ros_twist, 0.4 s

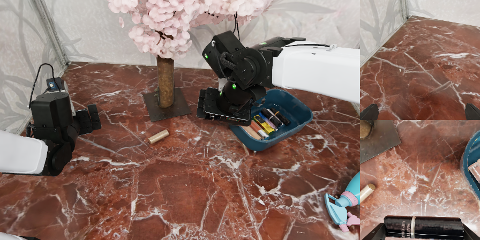R 366 -31 121, 34 15 -93, -2 -99 -17, 75. L 378 365 91, 85 33 -41, 36 -93 -1, 96. Camera -29 45 541, 67 3 -74, 7 -100 2

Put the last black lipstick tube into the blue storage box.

right_twist: {linear: {x: 0.076, y: -0.270, z: -0.070}, angular: {x: -0.17, y: 0.52, z: -0.88}}
right_gripper: {position: 0.034}
left_twist: {linear: {x: 0.000, y: 0.000, z: 0.000}, angular: {x: 0.00, y: 0.00, z: 0.00}}
left_gripper: {position: 0.096}
